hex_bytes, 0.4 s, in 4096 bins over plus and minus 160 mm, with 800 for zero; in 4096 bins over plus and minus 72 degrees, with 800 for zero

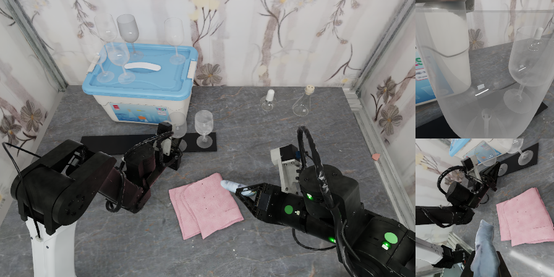R 73 495 212, -70 51 51, 65 75 15, 21. L -98 650 462, 43 21 88, 89 3 -45, 7. Camera 712, -1 81 58, 100 1 0

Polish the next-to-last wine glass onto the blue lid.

7B87C48ED800800800FFF7FF8705086F17189D1FFF
